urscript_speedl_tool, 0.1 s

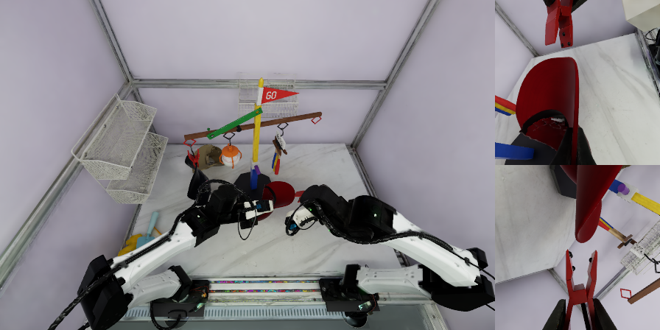R 211 571 350, -5 60 80, -57 -67 47, 26. L 69 646 334, 87 39 30, 16 36 -92, 4. Camera 885, 1 77 64, 100 -1 0

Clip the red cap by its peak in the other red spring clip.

speedl(in_tool([0.021, -0.002, 0.018, 0.00, 0.00, 0.00]), a=5) # right
rq_move(213) # right
speedl(in_tool([0.000, 0.000, 0.000, 0.00, 0.00, 0.00]), a=5) # left
rq_move(253) # left
